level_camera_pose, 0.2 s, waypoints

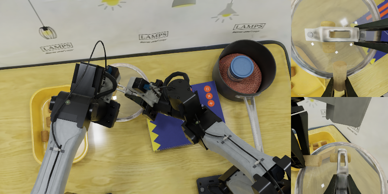R -43 891 234, -86 36 36, 38 0 92, 18. L -101 880 181, 22 96 16, 92 -15 -36, 17. Camera 1056, 0 97 24, 100 0 0
R489723308414536536538500592018 L475720295522596516592485464017

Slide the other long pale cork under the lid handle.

R489723308414536536538500592000 L476719295525596516591483463000
